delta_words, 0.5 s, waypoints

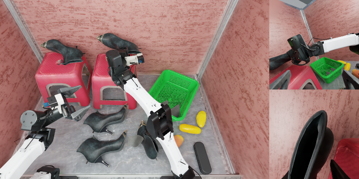R -37 535 699, 27 7 96, 20 97 -13, 52. L -205 518 378, 86 -27 43, 50 29 -82, 94. Camera 891, 1 78 63, 100 -1 0

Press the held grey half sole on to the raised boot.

R down 6 away 1 tipnear 1 tipright 1 close 40 L right 0 open 1
